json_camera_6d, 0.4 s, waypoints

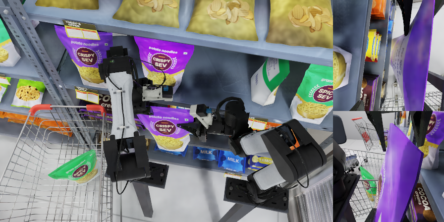R 47 35 1054, -98 -9 20, 17 -89 42, 24. L -51 -21 1028, 44 33 83, -5 94 -35, 60. Camera 1095, 0 -45 -89
{"right": {"position": [0.047, 0.035, 1.054], "rotation": [-0.138, -0.439, -0.888, 0.171, -0.893, 0.415], "gripper": 0.024}, "left": {"position": [-0.051, -0.021, 1.028], "rotation": [0.895, -0.116, -0.432, -0.048, 0.936, -0.349], "gripper": 0.060}}

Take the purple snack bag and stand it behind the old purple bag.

{"right": {"position": [0.141, -0.013, 1.005], "rotation": [-0.031, -0.486, -0.873, 0.560, -0.732, 0.388], "gripper": 0.000}, "left": {"position": [-0.162, -0.040, 1.020], "rotation": [0.911, -0.402, -0.088, 0.375, 0.899, -0.225], "gripper": 0.060}}
